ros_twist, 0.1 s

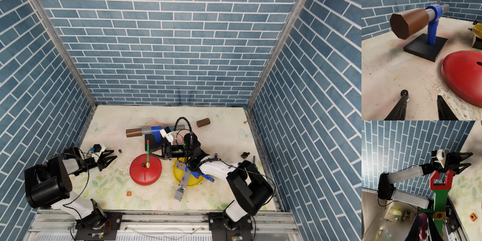R 232 59 242, -6 100 -2, 30 0 -95, 10. L 302 300 81, 58 -76 -29, -79 -61 2, 39. Camera -108 -59 899, 63 -1 -78, 0 -100 2

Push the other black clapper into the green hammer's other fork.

right_twist: {linear: {x: -0.003, y: -0.009, z: -0.007}, angular: {x: 0.02, y: -0.35, z: -0.14}}
right_gripper: {position: 0.000}
left_twist: {linear: {x: 0.057, y: 0.076, z: -0.099}, angular: {x: -0.03, y: -0.01, z: 0.20}}
left_gripper: {position: 0.040}
